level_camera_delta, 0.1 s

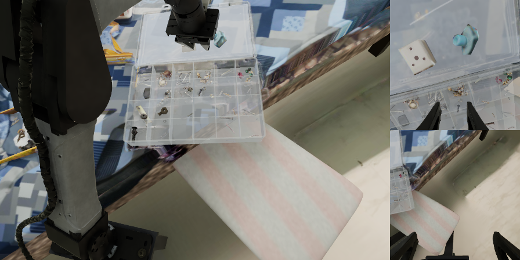R 307 234 165, 9 88 46, 98 1 -21, 93. L -37 463 420, 10 98 16, 96 -5 -26, 34. Camera 559, -9 91 40, 99 10 0

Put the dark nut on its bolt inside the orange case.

R500500500500500500501 L473478472501495500501
